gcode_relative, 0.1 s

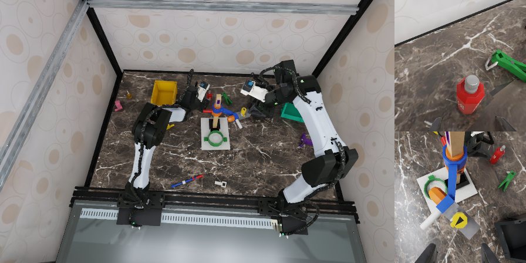R 337 -143 270, 22 49 -84, 93 -36 4, 43. L 525 45 60, 70 -49 -51, -56 -83 2, 50. Camera -156 48 978, 46 3 -89, 5 -100 0

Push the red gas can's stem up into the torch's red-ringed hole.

T1 G91 G1 X0.0 Y0.0 Z0.0 A0.0 B0.0 C0.0 S43.3
T2 G91 G1 X3.7 Y-2.5 Z-1.3 A-0.1 B-0.1 C0.0 S50.7
